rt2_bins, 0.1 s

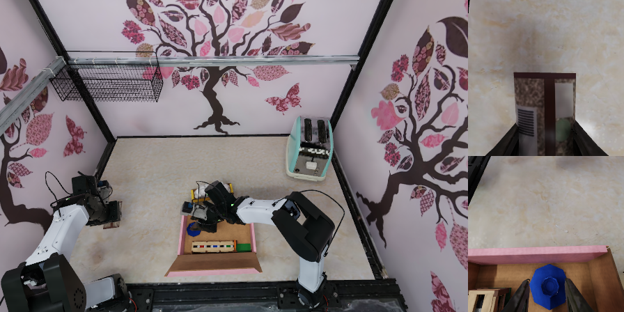R 235 82 67, 0 77 -64, 100 0 0, 38. L 261 379 93, 36 8 -93, 19 -98 -1, 50. Camera -143 -54 879, 65 -2 -76, -3 -100 0

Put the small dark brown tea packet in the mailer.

0 129 126 135 128 128 128 150 127 125 130 127 129 121 150
